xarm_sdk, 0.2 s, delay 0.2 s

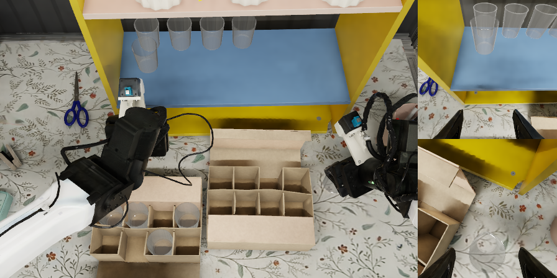R 332 -289 104, 52 24 -82, 43 -90 1, 72. L 401 115 184, 85 -2 -52, -1 -100 3, 57. Camera 2 -8 869, 46 0 -89, -1 -100 0
right.set_servo_cartesian([332.5, -288.8, 103.7, 179.4, -34.9, 25.7])
right.set_gripper_position(667)
left.set_servo_cartesian([401.4, 114.7, 183.7, 177.2, -58.5, 1.8])
left.set_gripper_position(524)

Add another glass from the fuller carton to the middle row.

right.set_servo_cartesian([342.6, -287.7, 78.1, 171.8, -61.9, 33.3])
right.set_gripper_position(674)
left.set_servo_cartesian([284.3, 102.3, 162.5, 158.2, -40.9, -10.8])
left.set_gripper_position(530)
